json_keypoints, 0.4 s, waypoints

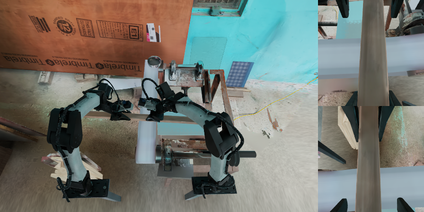R 340 10 979, 8 64 -76, 99 -11 1, 59. L 347 118 949, -8 -75 -66, -100 10 2, 34. Camera -104 -21 1804, 51 -3 -86, -3 -100 2
{"right": {"points": [331.1, -67.3, 1070.3, 301.1, 13.9, 978.4, 379.2, 5.3, 978.9]}, "left": {"points": [357.4, 207.6, 1027.5, 320.4, 120.4, 949.0, 374.2, 115.1, 948.1]}}

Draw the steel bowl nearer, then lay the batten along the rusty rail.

{"right": {"points": [327.6, -67.1, 1049.2, 296.1, 12.8, 956.7, 373.6, 3.7, 955.4]}, "left": {"points": [357.4, 207.6, 1027.5, 337.3, 118.8, 948.7, 357.2, 116.8, 948.3]}}
